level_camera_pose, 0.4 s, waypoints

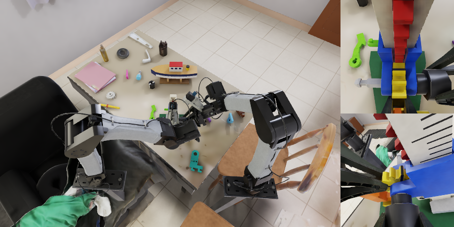R 58 767 439, -89 43 -17, 4 42 91, 36. L 6 755 414, 2 68 73, 100 0 -2, 14. Camera 857, 0 85 53, 100 1 0
R515692360411543483504542591036 L501689353502568573600500498014

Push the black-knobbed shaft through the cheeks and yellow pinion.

R514692360411541479502549587000 L502689354502568573600499497000
